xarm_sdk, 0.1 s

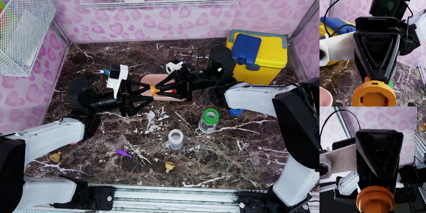R 299 40 228, -25 97 0, -27 -7 -96, 19. L 290 78 221, 24 -97 -2, -92 -23 31, 58. Camera -4 -8 699, 46 9 -88, 4 -100 -8
right.set_servo_cartesian([298.6, 39.7, 228.1, -90.1, 16.5, 14.6])
right.set_gripper_position(172)
left.set_servo_cartesian([290.2, 78.3, 220.5, 93.5, -72.0, 10.4])
left.set_gripper_position(536)

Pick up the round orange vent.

right.set_servo_cartesian([298.6, 39.7, 228.2, -90.1, 16.5, 14.6])
right.set_gripper_position(125)
left.set_servo_cartesian([293.1, 77.0, 225.1, 91.8, -73.1, 12.5])
left.set_gripper_position(533)
